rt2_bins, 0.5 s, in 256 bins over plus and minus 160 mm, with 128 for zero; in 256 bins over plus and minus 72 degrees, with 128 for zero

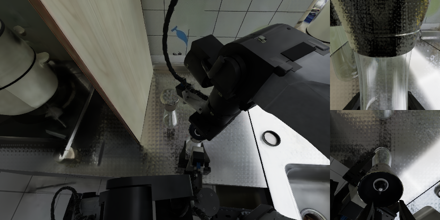R 223 -84 386, 6 3 -100, 70 -72 2, 34. L 219 -71 242, 100 -5 -6, -5 -100 0, 55. Camera 61 0 747, 51 7 -86, 8 -100 -3

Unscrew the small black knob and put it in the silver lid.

0 128 130 128 128 129 128 191 128 128 128 128 128 128 214
